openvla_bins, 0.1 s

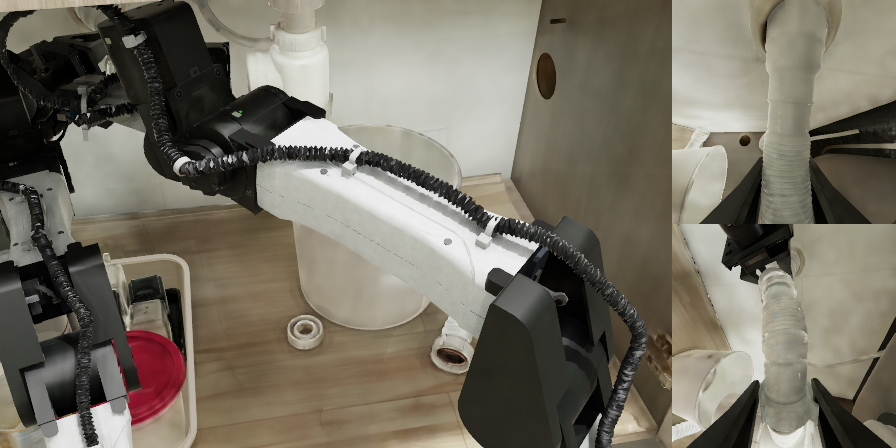R -135 -142 714, -10 -44 89, 1 -90 -44, 52. L -252 -212 867, 55 -67 50, -20 -68 -70, 40. Camera 772, 0 -76 -65

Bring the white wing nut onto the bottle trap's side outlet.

128 128 128 128 129 128 37 126 128 128 128 127 127 0
